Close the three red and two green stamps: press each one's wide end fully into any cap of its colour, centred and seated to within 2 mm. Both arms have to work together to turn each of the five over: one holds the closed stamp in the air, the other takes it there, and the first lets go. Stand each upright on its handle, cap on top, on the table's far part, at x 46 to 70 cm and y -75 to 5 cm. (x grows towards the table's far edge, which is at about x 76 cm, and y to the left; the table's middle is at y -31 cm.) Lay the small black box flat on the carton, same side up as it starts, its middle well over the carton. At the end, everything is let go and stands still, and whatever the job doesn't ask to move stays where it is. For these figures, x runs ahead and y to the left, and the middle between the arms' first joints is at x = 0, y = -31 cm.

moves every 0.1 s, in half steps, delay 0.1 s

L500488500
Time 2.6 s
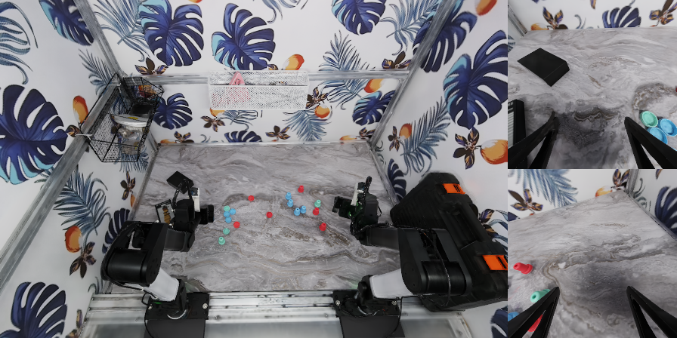C551 R591706375509559580596515478093 L440709373504555583600498496093

L500476500
L500450502
L501424506
L502408510
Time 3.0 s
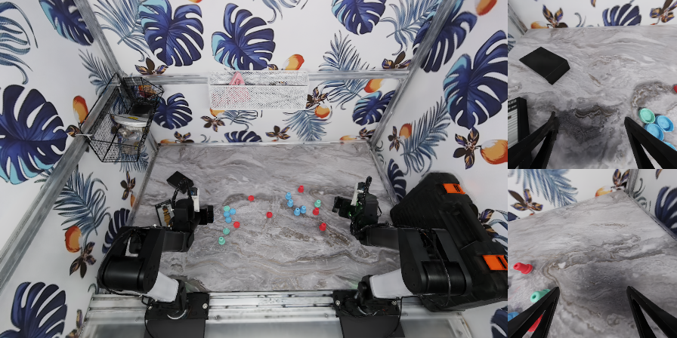C551 R591706375509559580596515478093 L440706372504556583600498496093

L501410504
L513442481490504502460
L525468461482510503460
L538496440471516507466
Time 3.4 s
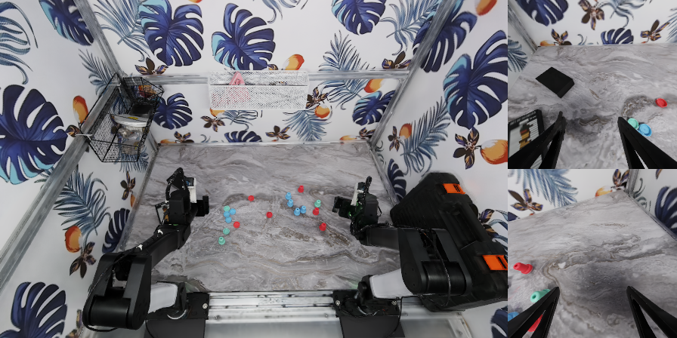C551 R591706375509559580596515478093 L440693373504553585600498496075

L546510430465524510486
L550514428464528513493
L547518426462528513500
L549518424462530513500
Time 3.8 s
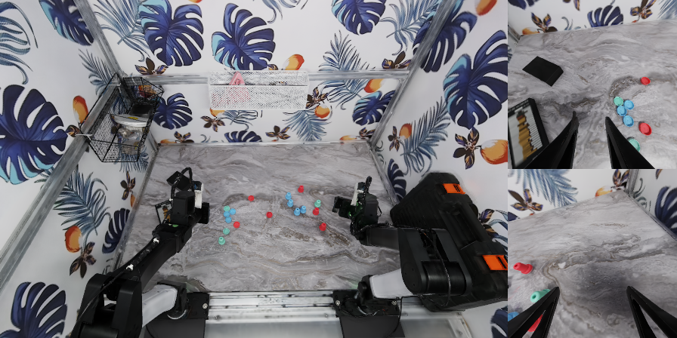C551 R591706375509559580596515478093 L448694363511566574599501485040

L549516424462530513500
L551514422463532511500
L551514422463532511500
L547514422465530510500
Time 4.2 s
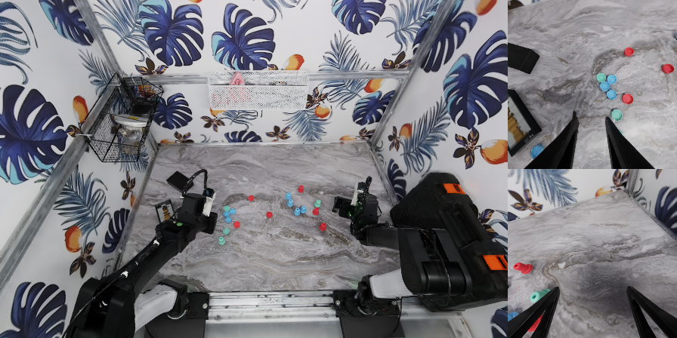C551 R591706375509559580596515478093 L456698352516580558595502470040

L542512429469526510500
L532510443475520507500
L523512457479514506500
L519512468482510503500
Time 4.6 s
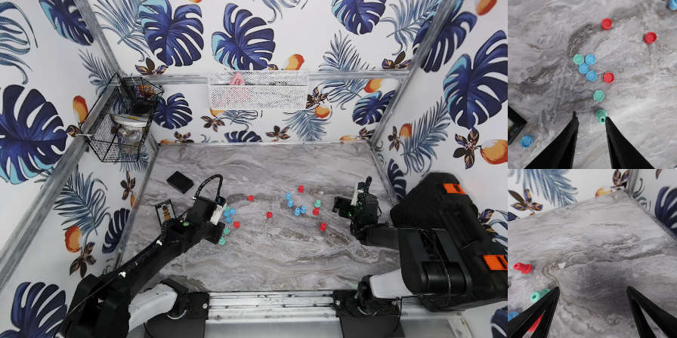C551 R591706375509559580596515478093 L463700343519587545590502457040

L514506479490506502500
L512506490494504499500
L508508497
L506514497
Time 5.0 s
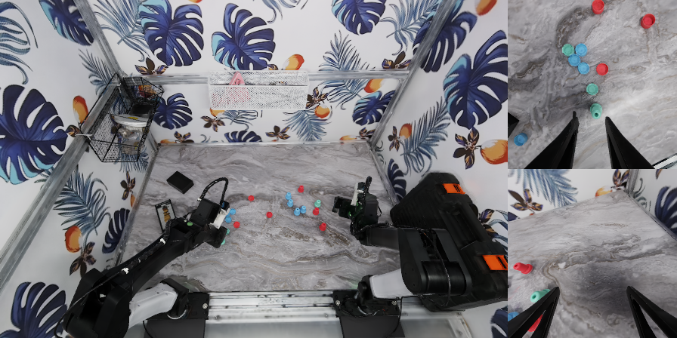C551 R591706375509559580596515478093 L464703339519591538588501453040

L506516499
L506512499
L506512499
L506512501
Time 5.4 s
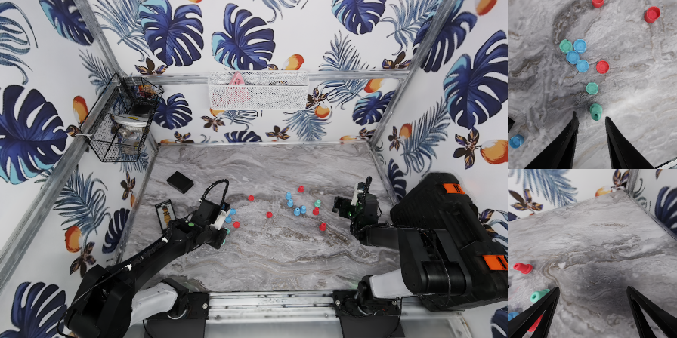C551 R591706375509559580596515478093 L464705339518591537588501453040

L506516499
L506510499
L506504501
L506500501
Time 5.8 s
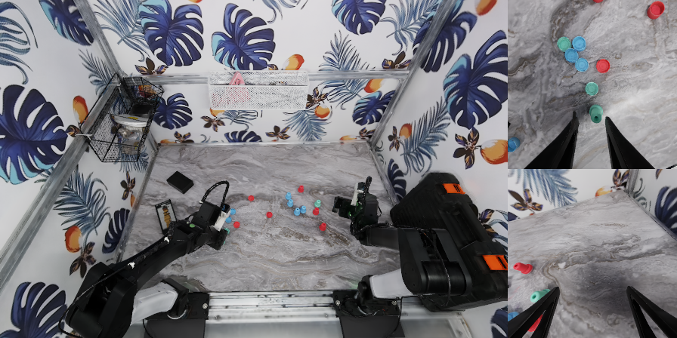C551 R591706375509559580596515478093 L464707339518591537588501453040

L506500499
L506500499
L504502497
L506502497
L506502497
L504502497
L504502497
L504502497
L504502497
L504502497
L504502497
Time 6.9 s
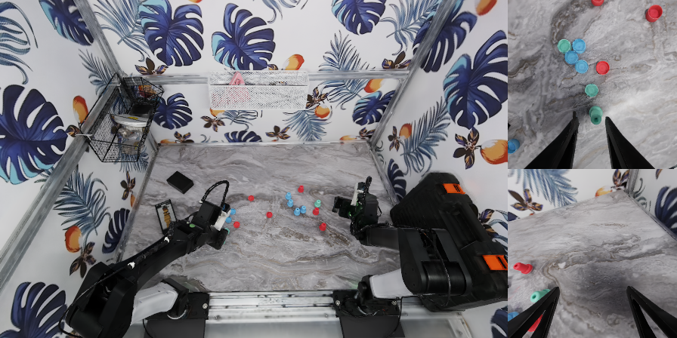C551 R591706375509559580596515478093 L465707339519591537588501453040

hold
hold
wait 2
L502506500
L502514500
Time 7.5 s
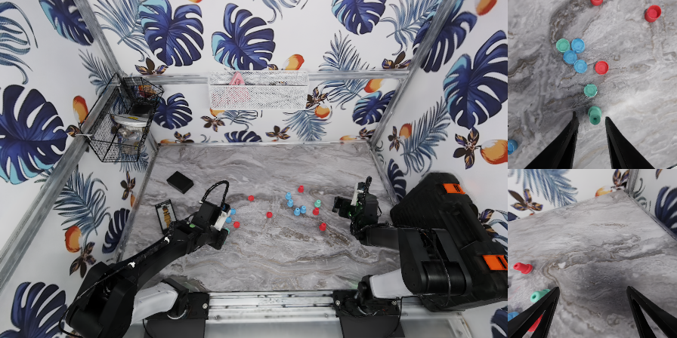C551 R591706375509559580596515478093 L465707339520591537588500453040

L504522499
L504524501
L505522505
L505518507
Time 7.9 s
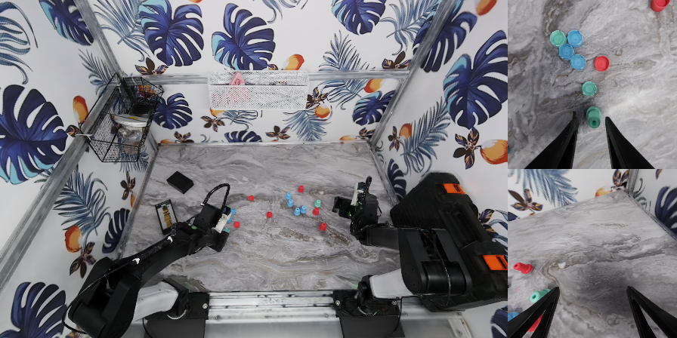C551 R591706375509559580596515478093 L465712338519592535588500453040

L506514509504500497500
L505512507
L503512508
L503510506
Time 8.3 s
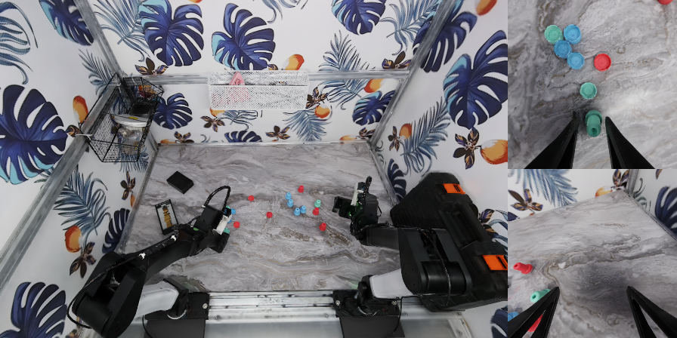C551 R591706375509559580596515478093 L465715338519591536588500453040

L503506506
L503504506
L503502506
hold
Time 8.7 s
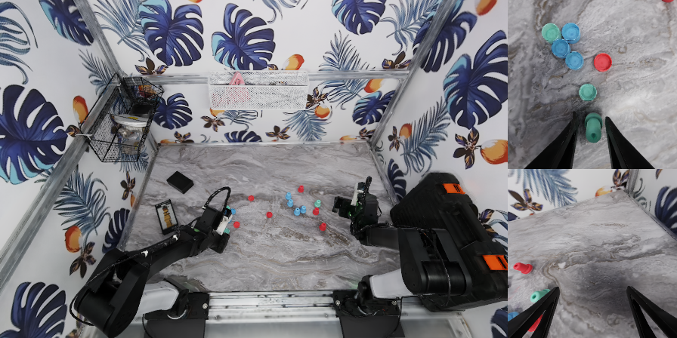C551 R591706375509559580596515478093 L465716339520591536588499453040

hold
hold
hold
hold
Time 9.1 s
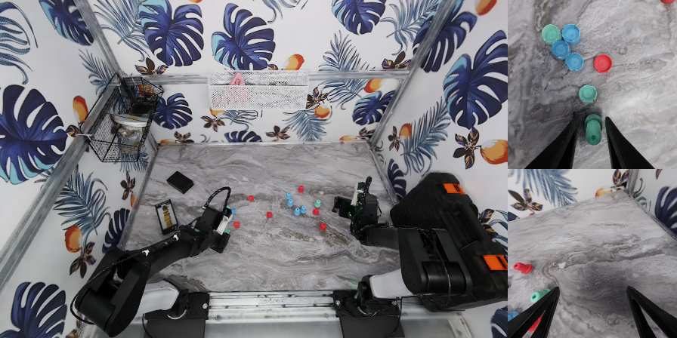C551 R591706375509559580596515478093 L466716339520591537588499453040

R492496501 L500500500500500498471
R486492501 L500500500500500498471
R468480502495502507474 L498500498500500498484
R452468505492502512474 L497502494498500500495
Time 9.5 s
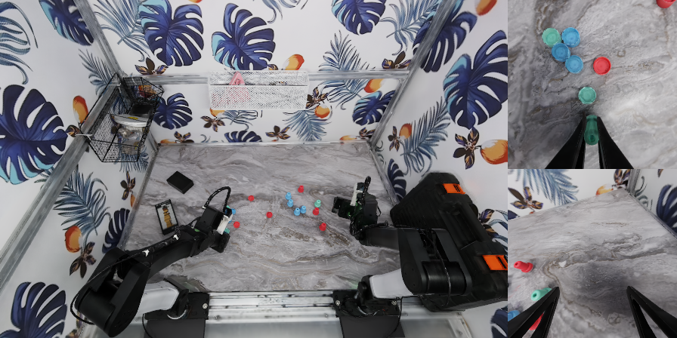C551 R589706375508560579596515478087 L466716340521590537588499453017

R441454511484506523486 L497500496498500500495
R439454509478508533500 L497502496498500500495
R439466499466510539500 L497488496498500500505
R437478489461510540500 L497474496
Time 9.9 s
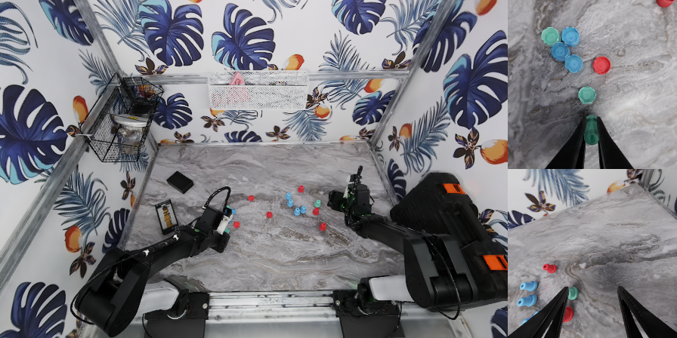C551 R580698378501564576595523479068 L466716339521590537588499453017

R434484484459508540500 L498448509498496500500
R434486482459506540500 L499422527500492500500
R448498481463506533500 L500422533502490500500
R450500481463504531500 L495440548500484500500
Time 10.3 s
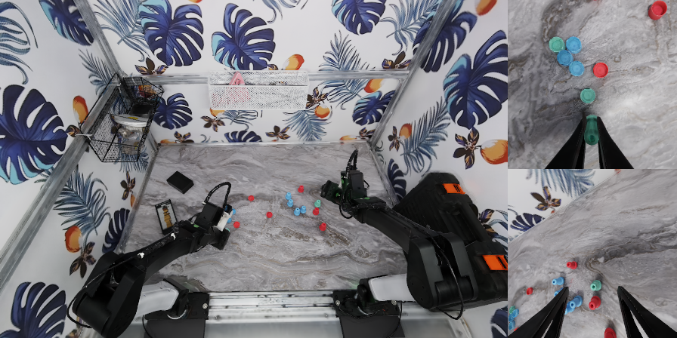C551 R570692379490574566589537472068 L467710342521590537589498454017

R448496481465504531500 L490462557496478503500
R447488487471502530500 L489472563496476503500
R445482490471502530500 L492480577498474502500
R443480490469502532500 L489482583501472504500
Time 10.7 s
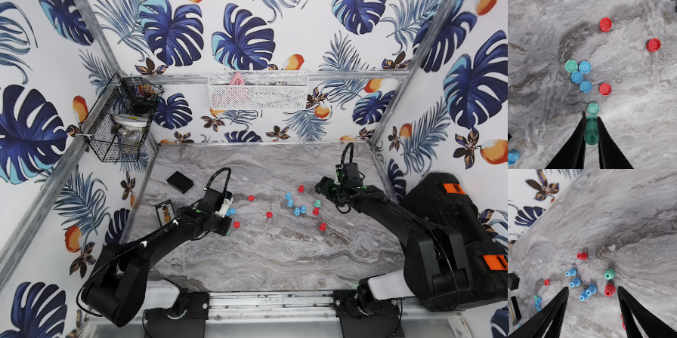C551 R564691378481580557584543466068 L468704349520591538592497460017

R446482492471502530500 L489486583501474504500
R443480490471502530500 L490486587503474504500
R441482489469502532500 L488486592505474503500
R443482490471502530500 L488486588505474503500
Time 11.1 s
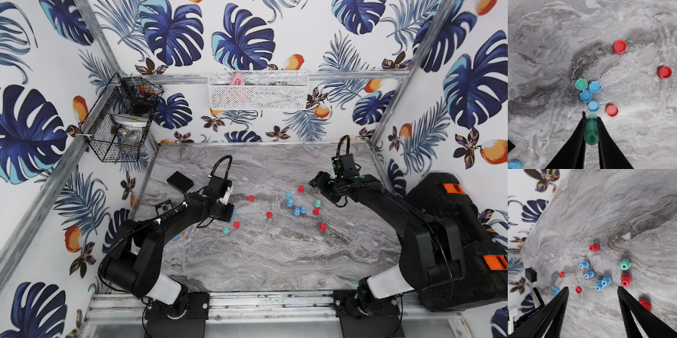C551 R555687379469583546576551460068 L469704362515591538596496471017

R437476489467502532500 L488492577505478503500
R429472489464502537500 L488498565505480503500
R421466490461502542500 L486512547503486504500
R419464489459502542500 L485522531505490503500
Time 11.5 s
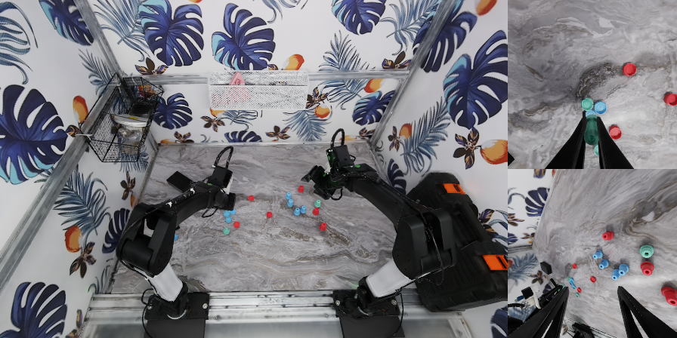C551 R547683379457582536567556452068 L469705372511592539598496480017

R418464485457502542500 L486520521505492503500
R417464483457502544500 L487518519507494503500
R417464483455502545500 L486514513505494503500
R418462485455502545500 L484510511503494506500
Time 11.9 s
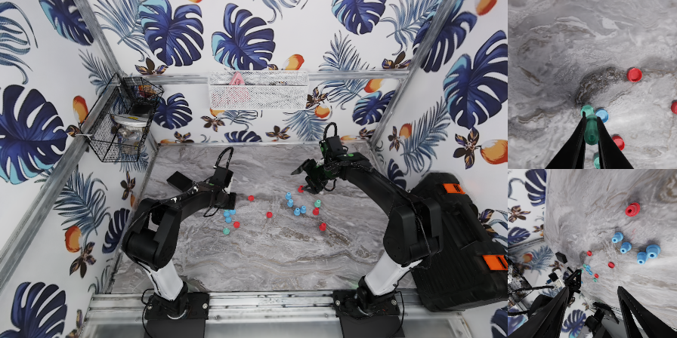C551 R535678380441577524555560442068 L469709374511591540598496481017

R416458487455500545500 L483504509503494506500
R418458487457500544500 L483500509503494506500
R439468487467500532500 L485500507501496506500
R447470487469500530500 L485502507501496504500
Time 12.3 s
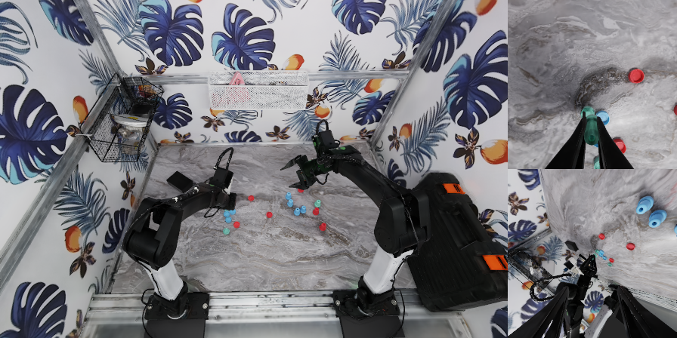C551 R524673380426567512543559431068 L469709375511591540598496482017

R450470491473500529500 L485502507501496504500
R450468495475500529500 L485502507501496504500
R457474496480498524500 L485502507501496504500
R461474499482498524500 L485502507501496504500
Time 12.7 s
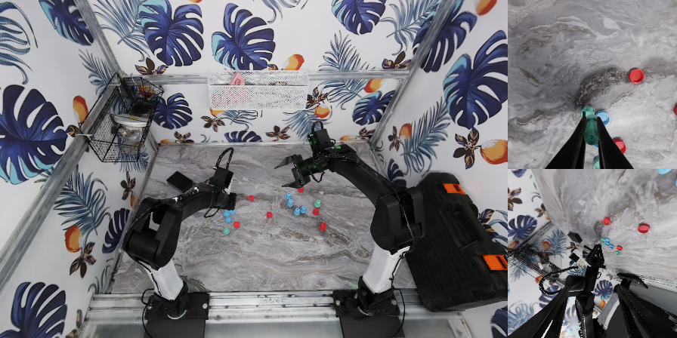C551 R518670379419559505535555424068 L469709375511591540598496482017

R466474502484498521500 L487500506501496504500
R468476502484498521500 L491498504
R469478500486498521500 L496498503
R471480499487498519500 L496498503
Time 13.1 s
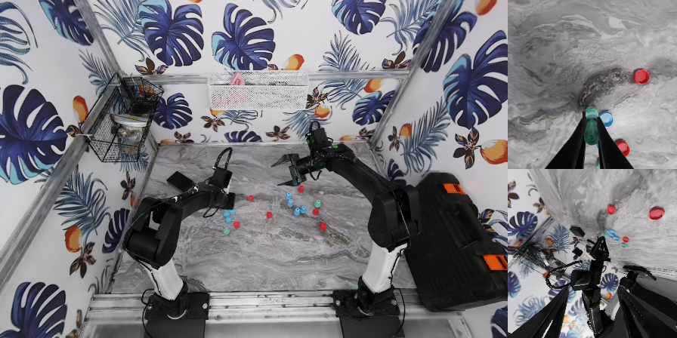C551 R514668379415552502530552420068 L467710375509591540599497484017

R473482499487498519500 L498498502
R473486497485498519500 L498496502
R477492498488498514500 L498498502
R483498495490496510500 L498498502
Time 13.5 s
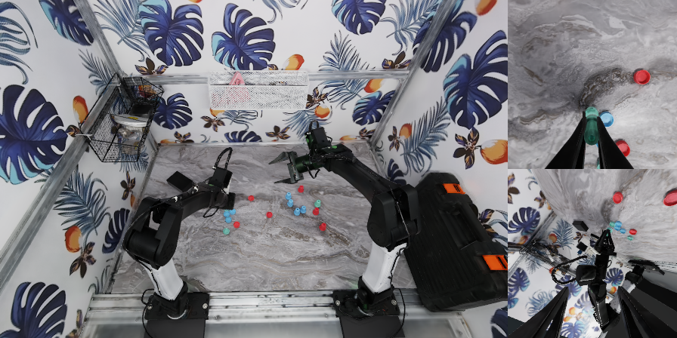C551 R512665379411546501525550417068 L467710375509591540599497484017

R487504494493496505500 L498498502
R491508494493496505500 L498498502
R491506494494496503500 L498498502
R491506494494496503500
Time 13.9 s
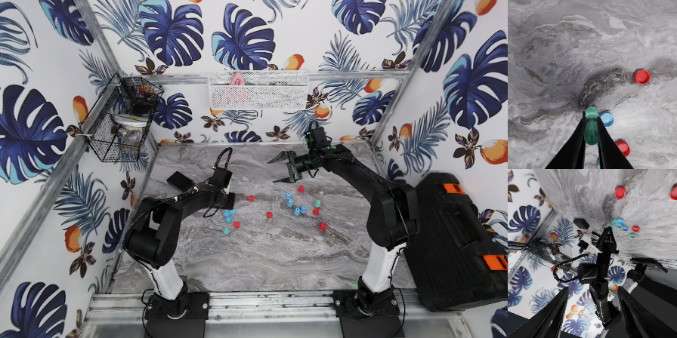C551 R511664380410544500524550417068 L467710375509591540599498484017

R491506494494496503500
R491506494494496503500
R491506494494496503500
R491506494494496503500
R491506494494496503500
R493506495494496503500
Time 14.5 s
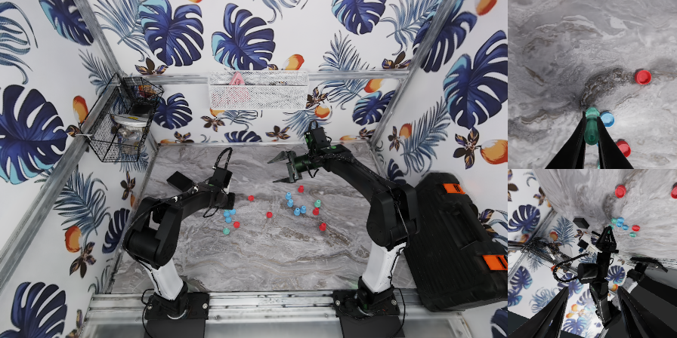C551 R510664379410543499524549417067 L467710375508591541599498484017

R495502497
hold
hold
hold
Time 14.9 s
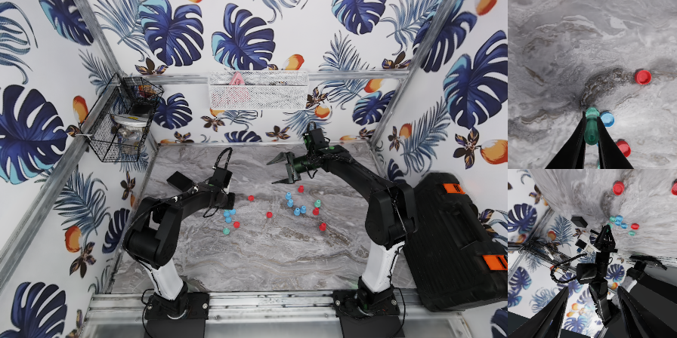C551 R510665379409542497525548416067 L467710375508591541599498484017

hold
R498496498 L501510504500500500490
R497496496 L503524506
R495496495 L503528506
R495496495 L501526504
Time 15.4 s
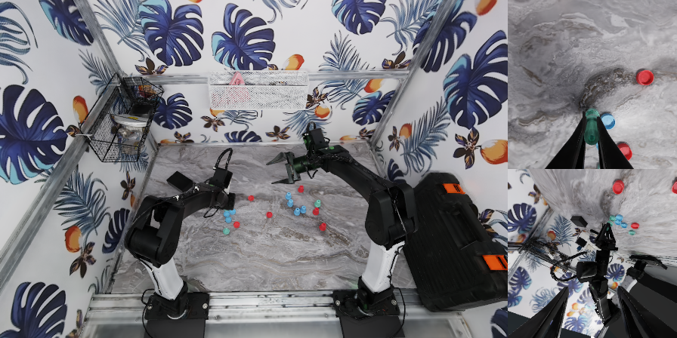C551 R509665379409542497525548416067 L467712376508591540599498484017

R497496496 L500524500
L499526496
L497532492
L496532491
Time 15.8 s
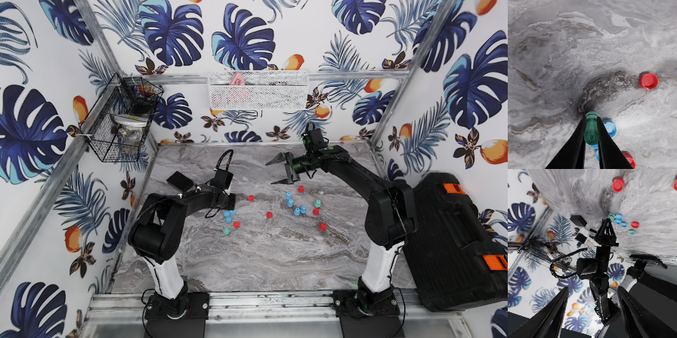C551 R509665378409542496525547416067 L468714377509591541599498484017

L495532487
L495532483
R502496500 L492536477
R502494500 L491544471494500503490
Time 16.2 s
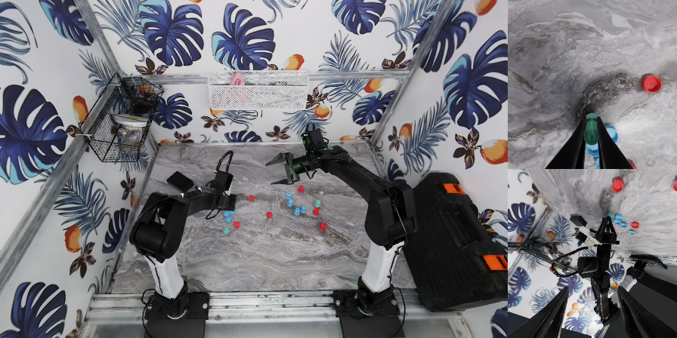C551 R509665378409542496525547416067 L468716378509589544599497484017

R502494500 L487550464491500504490
R502494500 L486558456487500505490
R502494500 L485558450483502505490
R502494500 L484558448481502506490
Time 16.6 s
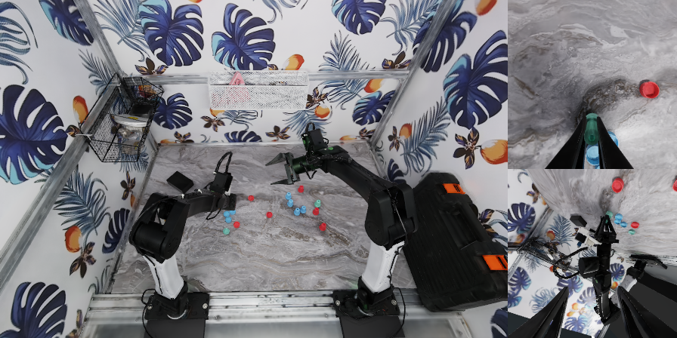C551 R509665378409542496525547416067 L468715380511586549599497484017

R502494500 L487544454477502506490
R502494500 L488530459477502508490
R502494500 L489510461475502509506
R502494500 L492488465477502506500
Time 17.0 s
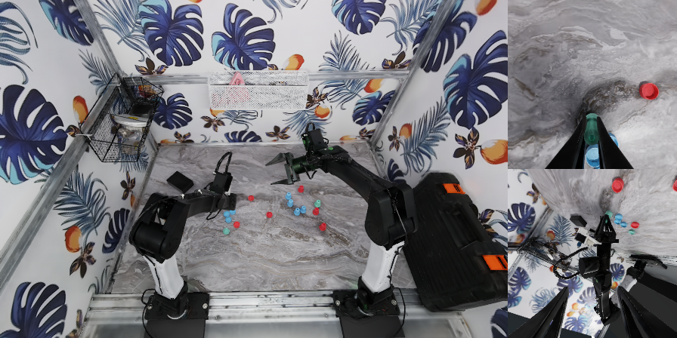C551 R509665378409542496525547416067 L468715381511586550599497484017

R502496500 L494470469483500497500
L498452476492500487500
L507434482501500471500
L516420489507500458500
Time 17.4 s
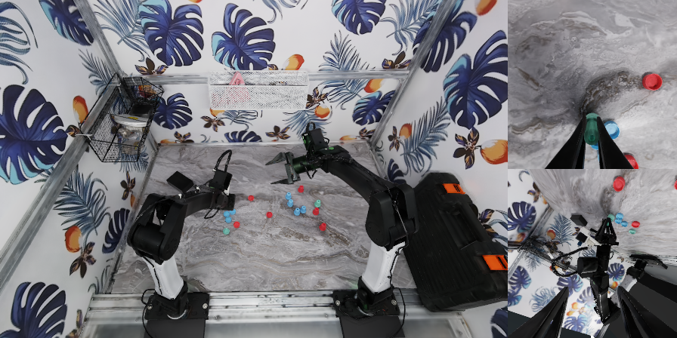C551 R509664378409542497525548416067 L466713377509590543599497485017

L527420491509500450500
L534428484506502446500
L541436480506502444500
L546434483508504442500
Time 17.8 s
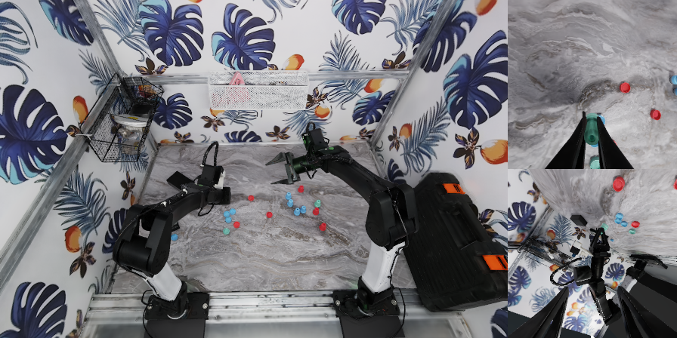C551 R509665378409542497525548416067 L468702378526584547597477488017

L550428487511502439500
L553424488513502439500
L555420490515502438500
L555418490515504438500
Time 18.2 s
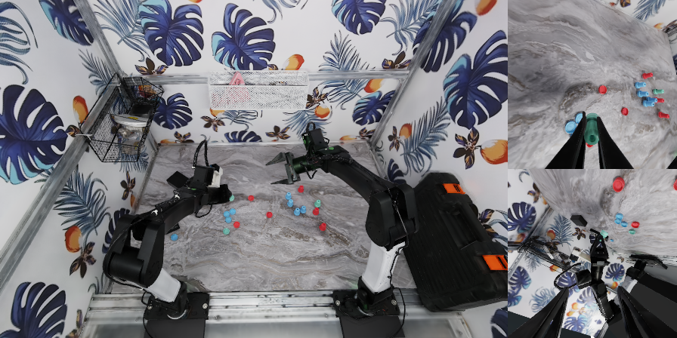C551 R509665378409542497525548416067 L472695376545573551588454489017

L553416492517502438500
L553414492517502440500
L552412493517502440500
L552408493519504439500
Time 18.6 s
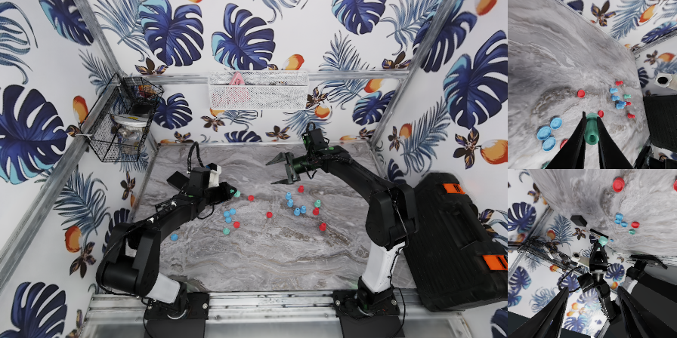C551 R509665378409542497525548416067 L478687376560557556574433489017

L555406490519504439500
L555404488521504439500
L557400488523506439500
L556398486523506439500
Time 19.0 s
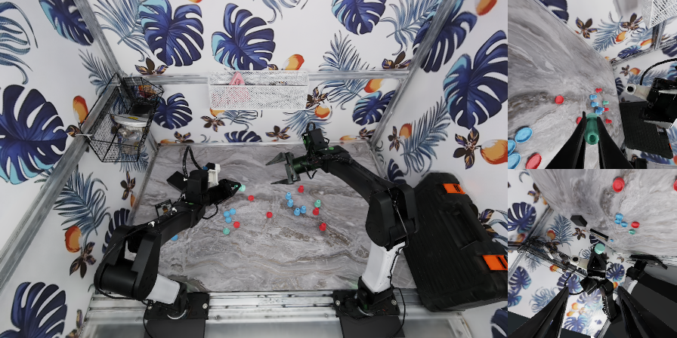C551 R509665378409542497525548416067 L483679377569538561555417489017

L557400488523504439500
L559408487523504439500
L559424491520502441500
L556432496520500443500
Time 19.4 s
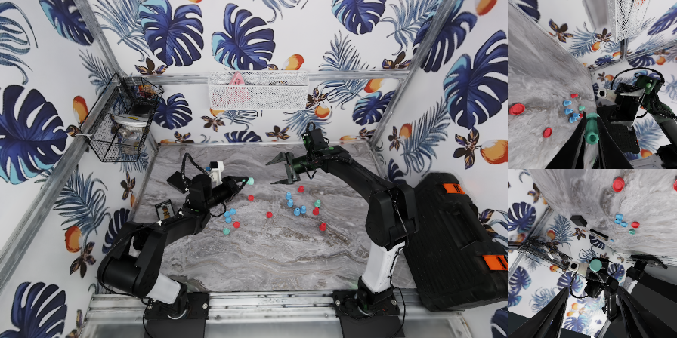C551 R509665378409542497525548416067 L492669376576513563531407482017

L546438498518498452500
L536444497517498460500
L530450497515498473500
L528456499515500481500
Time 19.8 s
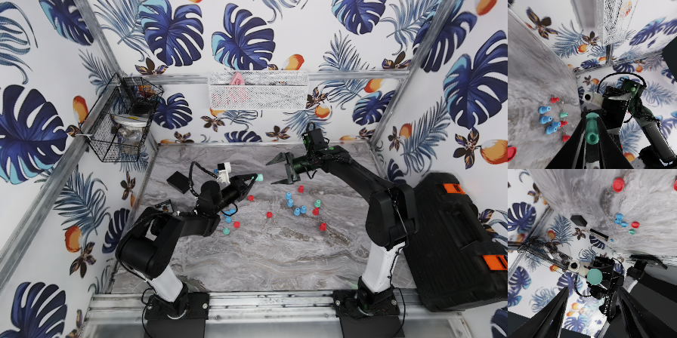C551 R509665378409542497525548416067 L499667377577498564514403480017

L530462498514500487500
L528464499513502492500
L524470498511502494500
L522474496509502494500
